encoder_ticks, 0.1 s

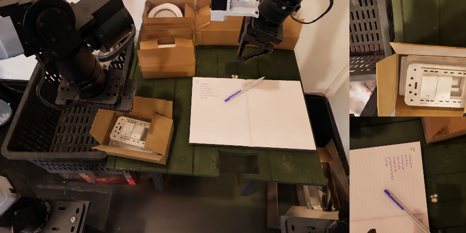R joints 21 111 104 -74 -19 -61, 359 -115 160, 3 36 -93, 99 -12 -2, 54. L joints -40 78 66 -70 -6 -35, 203 164 140, 16 0 -99, -8 -100 -1, 94. Camera -65 -11 550, 52 7 -85, 8 -100 -4
2286,3314,3232,1210,1835,1358,54,1597,2936,2796,1248,1982,1650,94

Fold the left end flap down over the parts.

2286,3314,3232,1210,1835,1358,54,1633,2913,2698,1309,2004,1715,95
